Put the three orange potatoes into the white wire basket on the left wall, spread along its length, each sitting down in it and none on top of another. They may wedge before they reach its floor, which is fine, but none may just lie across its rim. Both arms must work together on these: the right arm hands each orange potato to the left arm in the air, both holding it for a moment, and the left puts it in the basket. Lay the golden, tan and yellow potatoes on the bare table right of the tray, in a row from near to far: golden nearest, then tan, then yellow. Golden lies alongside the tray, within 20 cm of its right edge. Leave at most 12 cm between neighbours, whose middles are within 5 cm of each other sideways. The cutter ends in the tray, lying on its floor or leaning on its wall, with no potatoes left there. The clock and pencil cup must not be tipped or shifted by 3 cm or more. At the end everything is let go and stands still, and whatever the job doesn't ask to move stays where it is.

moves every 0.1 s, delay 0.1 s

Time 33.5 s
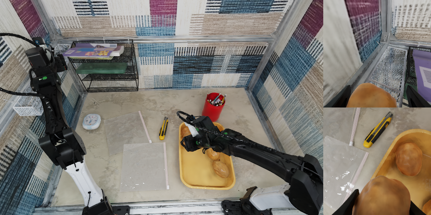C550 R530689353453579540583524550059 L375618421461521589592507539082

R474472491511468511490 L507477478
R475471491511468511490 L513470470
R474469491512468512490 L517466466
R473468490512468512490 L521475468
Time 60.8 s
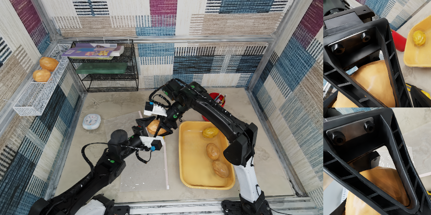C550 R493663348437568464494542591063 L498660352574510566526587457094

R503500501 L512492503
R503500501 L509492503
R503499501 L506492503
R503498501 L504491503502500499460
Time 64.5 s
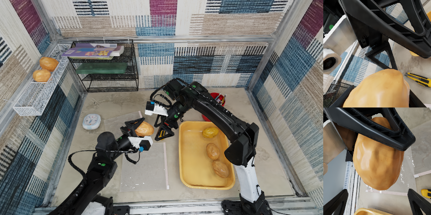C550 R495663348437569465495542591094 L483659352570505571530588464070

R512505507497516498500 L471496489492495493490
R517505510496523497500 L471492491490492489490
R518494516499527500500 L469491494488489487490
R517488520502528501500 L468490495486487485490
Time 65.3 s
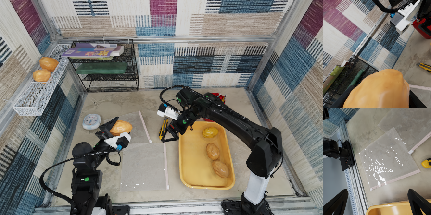C550 R507672350435574483538552577094 L461646348548497588557577472070

R517496522500530499500 L463480499488482483490
R518495522500530499500 L462480498489482483490
R518495522500530499500 L461479498489481483490
R519496522500530499500 L462480497490481483490
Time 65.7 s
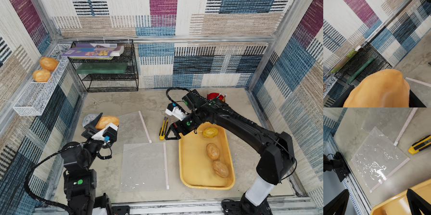C550 R514675353437577497561552560091 L449638348529497596572566480070

R520497521500530498500 L463480497490482483490
R521497521500530498500 L462482498490481482490
R521497521500531498500 L461484499489481482490
R522498521500531498495 L461484499490481482490
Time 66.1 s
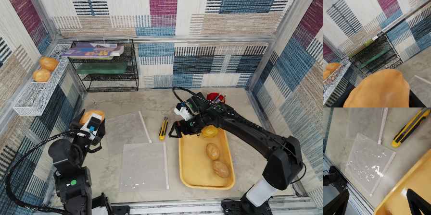C550 R520679356443581509577550538091 L437628348509499600584554493070

R523498521500531498495 L461484498490481482490
R523498521500531498500 L461484497491481482490
R524498521500531498500 L462484496491481482490
R524498521500531498500 L462484496491481482490
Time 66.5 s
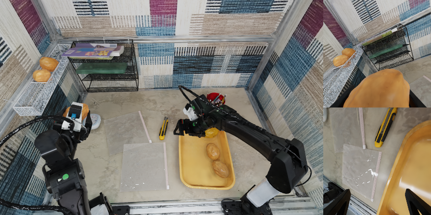C550 R527682358452585519587547512086 L424620348489505599591541508070

R525498520501531497500 L462484496491481482490
R525498519501531497500 L462485495492480482490
R526499518500531497500 L462486494492480482490
R527499518500531496500 L463487493492480482490
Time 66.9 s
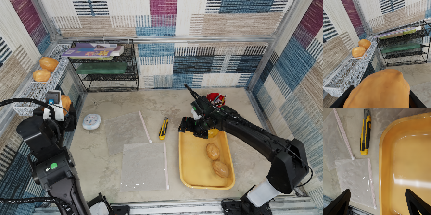C550 R533685362462589527589542486086 L412612348472513595593529524070

R529501517499531495500 L462485492492480483490
R529503515498531495495 L463486492492480483490
R529505515497531494495 L463487492492480482490
R529507516496531494500 L464489491492479482490
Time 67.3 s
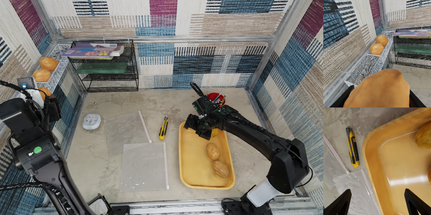C550 R540687364474591531584537460082 L399603349456523587590517541070

R529507517496531494500 L465490490491479482490
R529505517497531494500 L478500490492485485490
R529503516498531494500 L491505489494491490490
R528503515498531493500 L501512489495496493490
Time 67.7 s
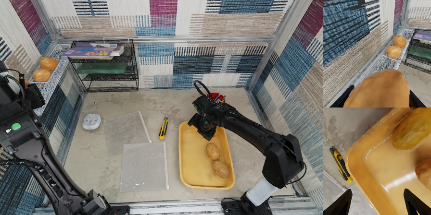C550 R548691367488595529571529435082 L388600349446533577584509554070

R529504515497531493500 L503508492497498495490
R530505514497531492495 L503503494498498497490
R531505513497531492495 L503501495
R531505512496531492500 L503499496
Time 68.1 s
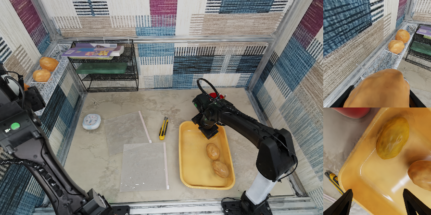C550 R554694370501597525551521417077 L388602348446538575583507556070

R531505511496530492500 L502499498
R530505510496528492500
R528504507497525492500
R524503505497522492500
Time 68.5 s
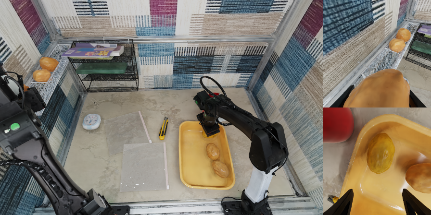C550 R561697374511598518527514405077 L388602347446539575582507556070

R518500504499515493500
R516499504499513494500
R516499503499511494500
R517499505499512494500
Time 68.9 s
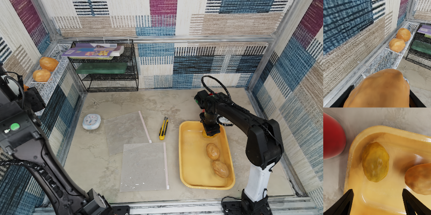C550 R563698374515598514515511402077 L388602347446539575582507556070

R518500505498512493500
R518501504498512493500
R516500503498510494500
R513499501499507494500
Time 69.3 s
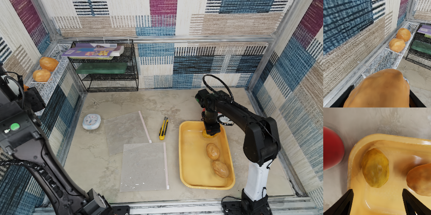C550 R566699375518598510505509401077 L388602347446539575582507556070

R511497501500504495500
R509497501500502495500
R509497502500502495500
R509497502500501495500
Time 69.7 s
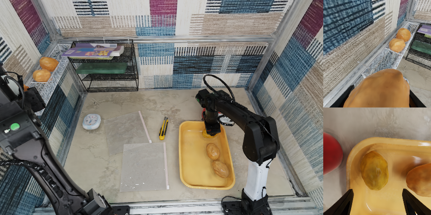C550 R567699375519598509502508400077 L388602347446538575582507556070

R508497502500501496500
R506499501500501497500
R504499500
hold
